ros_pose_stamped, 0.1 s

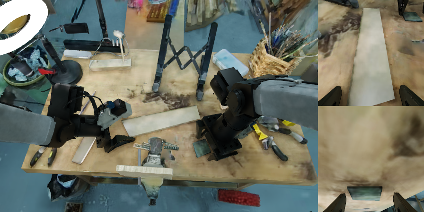R 233 -153 17, -12 27 -95, -95 -32 3, 66. L 302 65 13, 18 -83 -53, -98 -22 1, 80. Camera 54 -4 570, 49 -4 -87, -4 -100 2
right_pose: {position: {x: 0.2330, y: -0.1525, z: 0.0169}, orientation: {x: -0.802, y: 0.578, z: 0.131, w: 0.076}}
right_gripper: {position: 0.0664}
left_pose: {position: {x: 0.3021, y: 0.0649, z: 0.0133}, orientation: {x: 0.686, y: -0.544, z: 0.374, w: 0.306}}
left_gripper: {position: 0.0803}

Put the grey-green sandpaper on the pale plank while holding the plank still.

right_pose: {position: {x: 0.2310, y: -0.1523, z: 0.0067}, orientation: {x: -0.801, y: 0.580, z: 0.139, w: 0.063}}
right_gripper: {position: 0.0662}
left_gripper: {position: 0.0804}
